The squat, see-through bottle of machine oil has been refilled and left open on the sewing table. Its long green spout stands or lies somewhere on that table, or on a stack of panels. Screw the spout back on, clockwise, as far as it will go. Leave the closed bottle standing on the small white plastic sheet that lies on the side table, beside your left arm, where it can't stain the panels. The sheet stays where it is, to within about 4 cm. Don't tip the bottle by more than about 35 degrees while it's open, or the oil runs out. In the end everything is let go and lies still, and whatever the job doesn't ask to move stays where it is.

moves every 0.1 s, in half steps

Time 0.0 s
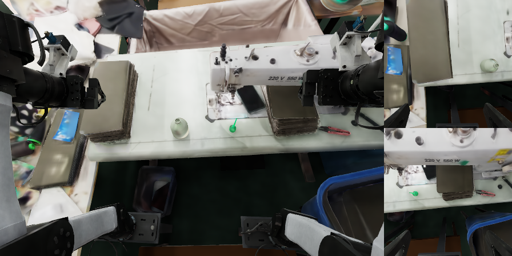C562 R568596321503588547600500494095 L428599326501589545600500497095

R496508502502496500500 L502504502498496500500
R492516504504494502500 L504506502498492498500
R482536509508484504495 L508516506494480496500
R473544515516476505495 L513524511492470492500
R463554524524468507492 L517534515491462490494
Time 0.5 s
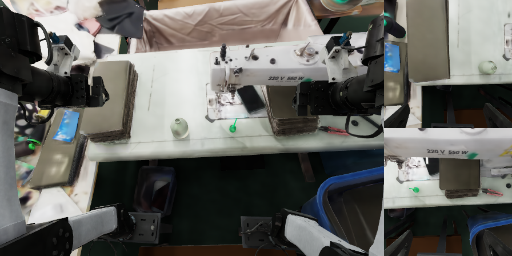C562 R565605320498589546600502499089 L431601327500590544600498503094

R458556532530464507494 L515538515489456489494
R462542536530466507500 L509532512490456492500
R462540542534464508494 L507530512490456492500
R460542544536462508494 L507530512490454492500
R460544540534462508500 L507530510490456494500
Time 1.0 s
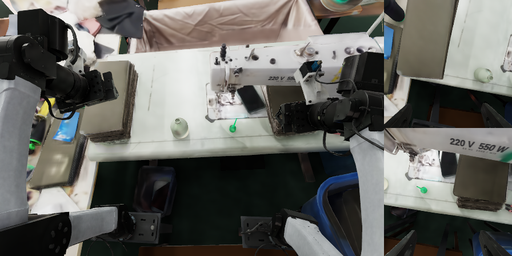C562 R558621322483584552598508519079 L434606330497593538596493526089

R458544540534460508494 L509532510488456493495
R456542542536458510494 L510534508488454491495
R458540538534462510500 L508532508488456493500
R456540536536460510494 L510532506488456493500
R456542538538460510494 L510532506488454493500
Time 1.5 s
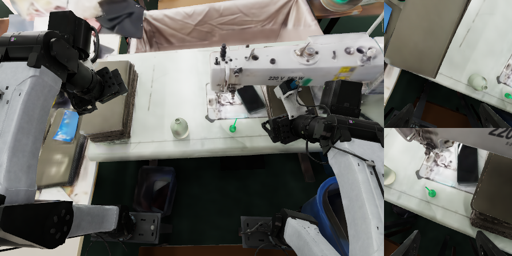C562 R552634325469577555592511537071 L437611332494595531588491546085

R458542536536462508500 L510528504490456494500
R458546536534462510494 L510528504488456493494
R456546538536460510494 L510528504488456493494
R458542536534460510500 L510526504488458495500
R456544534536460510494 L510526504488456495500
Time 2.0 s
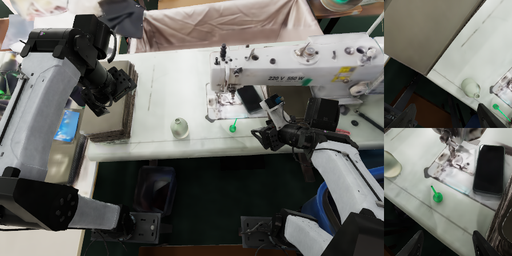C562 R545650328451568555581511557062 L442618335493597522573490567079

R452544534538458510494 L512524503488454493500
R454538530536462510500 L510522501488458495500
R455536526534462510500 L512526501486454493494
R457530528536464510500 L516530503484450491494
R467514520530472507500 L512522499486460493500
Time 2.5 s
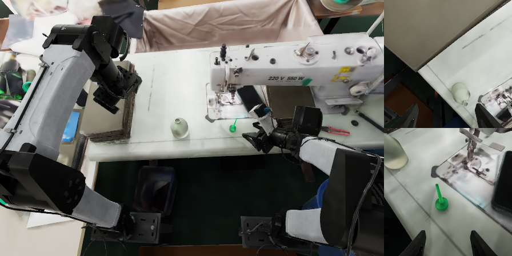C562 R539663332438559552568508573057 L445623339493598516553490584073

R471506515526476507495 L516526499486458493500
R475496513524480507495 L520528497484454491500
R480498507518484507500 L516522495486462493500
R482498501512488505500 L516524493484462491495
R486492499510490504500 L516522491484464491495
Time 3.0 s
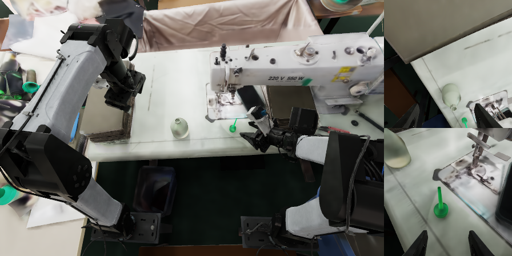C562 R537664334434554552563502577053 L448628341495599510533492594070

R486494495506492504500 L518520493484464491500
R486496493504492506500 L514516491486472495500
R486496493504492506500 L513516487486476495500
R488498493502494504500 L511514487486478495500
R492500496 L511514489486478495500
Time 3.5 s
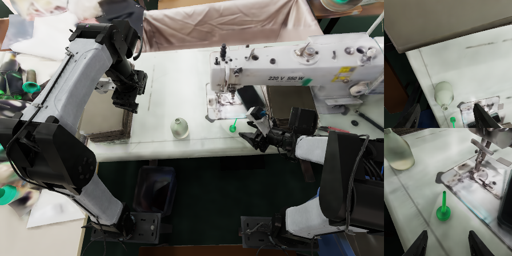C562 R536663334432551552561501579053 L450631343498600507517494598069

R496500498 L511516489484478495500
L509516486486480497500
L509514486486480497500
L507508484488486497500
L505506484488490499500
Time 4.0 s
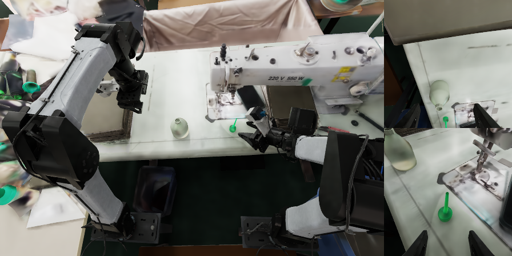C562 R535663334431551551560502580053 L452633344500600504507496600069

L503504482488494499500
L501504482490496499500
L501504480488498501500
L501504480488498501500
L501504482490498501500
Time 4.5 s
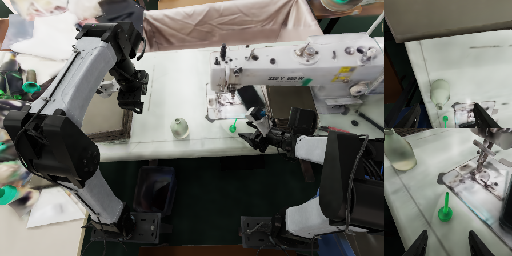C562 R535663334431551551560502580053 L452633343500600502506498600069

L501502486492498502500
L498500492
L500500496
hold
hold
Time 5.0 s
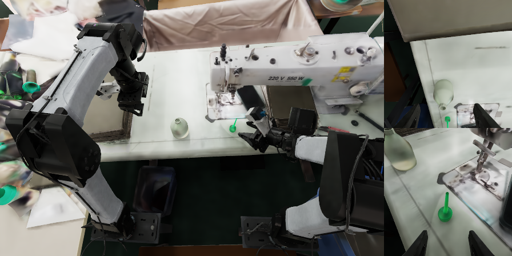C562 R535663334431551551560502580053 L452633342500600499505501600069

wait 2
R494506504500496500500
R486510507500494500500
R475518515500490500493
R473514525504490498493
R474510531508490498500
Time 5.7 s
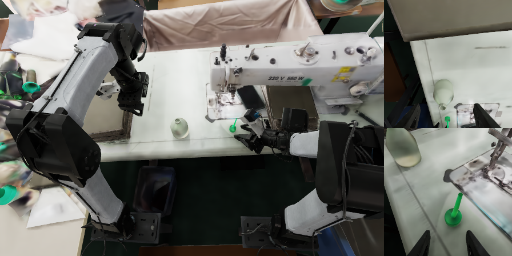C562 R531668333428552545556506583046 L452633342500600499505501600069

R487500527510496499500
R491498526510498499495
R493498526508500498495
R491502526506500498500
R491502526
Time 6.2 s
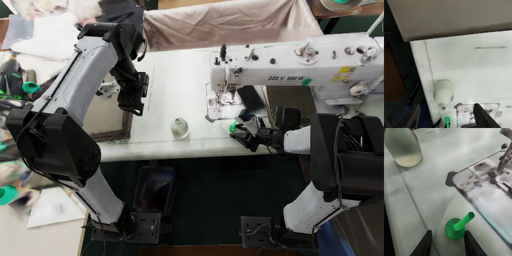C562 R527670335426552543552504585042 L452633342500600499505501600069

R493500526506502498500
R497498522506502498500
R499498522506502498500
R497500522
R497500520
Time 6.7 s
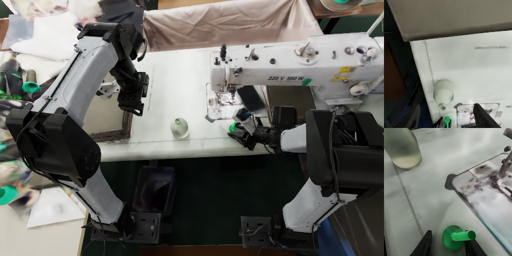C562 R526671337425551543551503586042 L452633342500600499505501600069

R501500518
R503500514500504498488
R505498512500504498488
R503500510500504498494
R503500510
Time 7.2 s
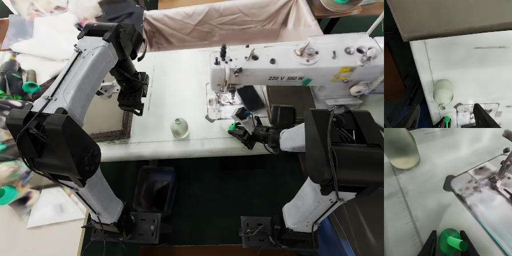C562 R525671338426551544552502586030 L452633342500600499505501600069

R504498508
R504498508
R502498504502502500470
R500498502502500500470
R500500502502500500476
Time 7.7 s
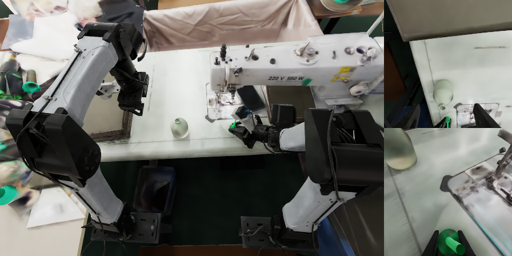C562 R526671339427551545553502585024 L452633342500600499505501600069

R500500500502500500476
R500500500502500500476
hold
hold
hold
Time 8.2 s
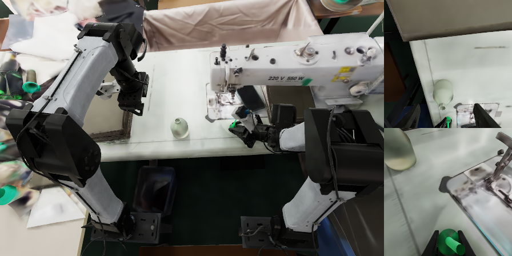C562 R526670339427551545553501585024 L452633342500600499505501600069

R500502496
R500502496
R500502496
R500502496
R498502496
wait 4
R498488500
R498478498
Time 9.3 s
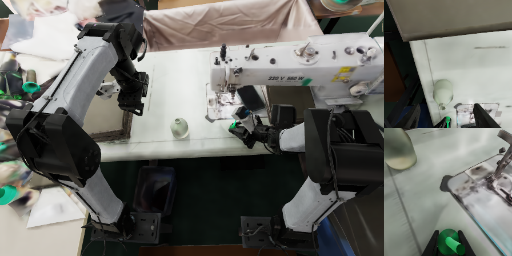C562 R526671339427551545553502585024 L452633342500600499505501600069

R484452497500504500490
R468426496500508500490
R442406495500514500490
R426402494496520500490
R412410496492528500490
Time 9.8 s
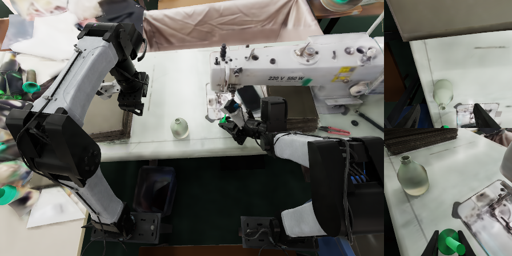C562 R514655337427549548554498584024 L452633342500600499505501600069

R410416499490534499490
R421438508490536499490
R433448521492536500490
R440456529496536500490
R467464526500530498490
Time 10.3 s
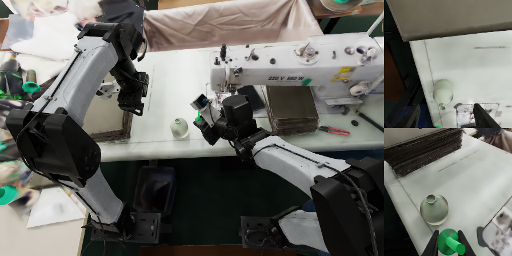C562 R494646334433553553563502578024 L452633342500600499505501600069

R465474528502526500490
R463488526502524498490
R455488526502520500490
R453480526506516502490
R474470531508516504490
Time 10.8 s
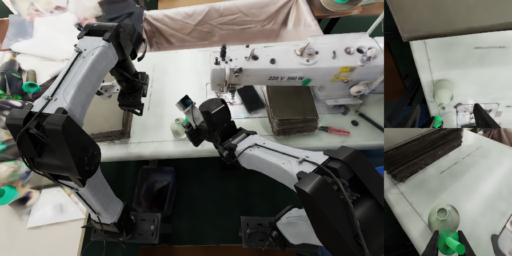C562 R485648334439557555569503573024 L452633342500600499505501600069

R480470531510514504490
R479470527512512505490
R473472525512508505490
R473472525512506505490
R477470527512506507490
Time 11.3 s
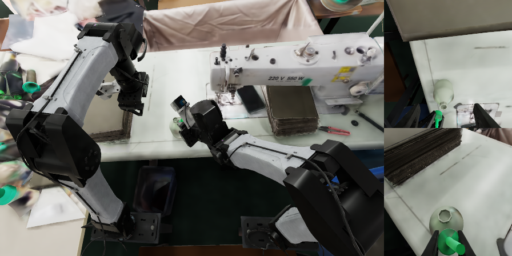C562 R482649335441557557571502571024 L452633342500600499505501600069

R479468525512506507490
R479470523512506507490
R477470523512506507490
R481468525512506507490
R485466525512506507490
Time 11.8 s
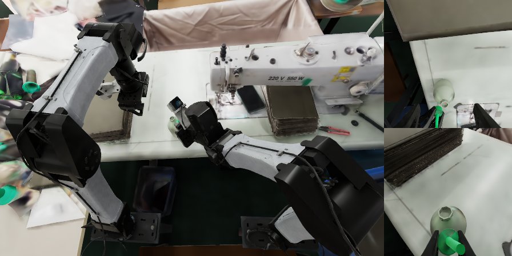C562 R479650335442558558572502570024 L452633342500600499505501600069

R489464523512504507490
R491464524512504507490
R491464522512504507490
R491464522512504507490
R491470520510502504490
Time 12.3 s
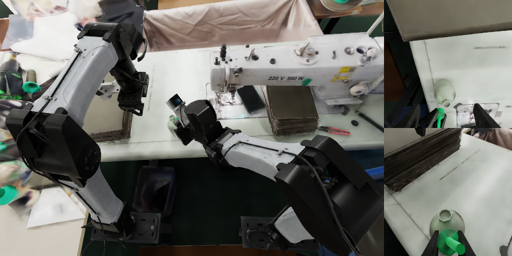C562 R478648337442555560572501569024 L452633342500600499505501600069

R495480512506502504490
R498492504
hold
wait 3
R498506500
R494512500
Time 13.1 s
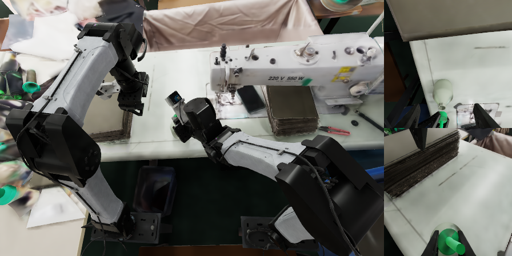C562 R478646338442552562573501568024 L452633342500600499505501600069

R494512500
R496514500
R498514502
R498516502
R500522500
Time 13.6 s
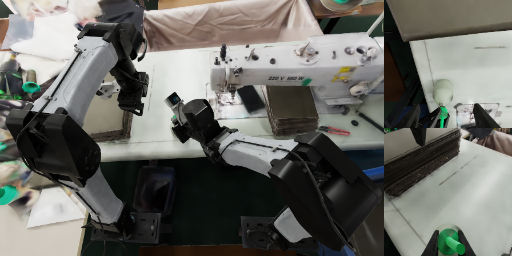C562 R477648339441552562573501568024 L452633342500600499505501600069

R502524498
R504520496
R504518494
R506516494
R506516494
